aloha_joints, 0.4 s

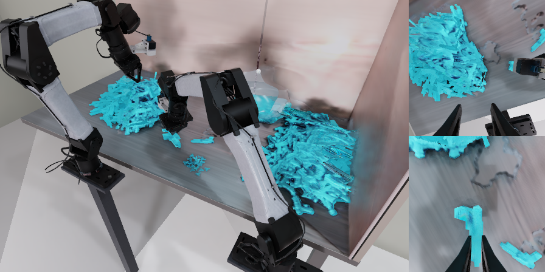R joints 61 134 113 -48 1 -3, 267 163 53, 18 31 -93, 89 -45 3, 16. L joints 4 76 80 -75 0 27, 276 326 229, 33 2 -94, -37 -92 -15, 42. Camera -314 -297 602, 68 39 -62, 50 -87 0
[0.061, 1.330, 1.399, -1.309, 0.002, 0.466, 0.45, 1.058, 2.347, 1.972, -0.830, 0.016, -0.053, 0.17]

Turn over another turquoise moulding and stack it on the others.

[0.061, 1.330, 1.399, -1.309, 0.002, 0.466, 0.46, 1.062, 2.361, 1.939, -0.796, 0.029, -0.036, 0.02]
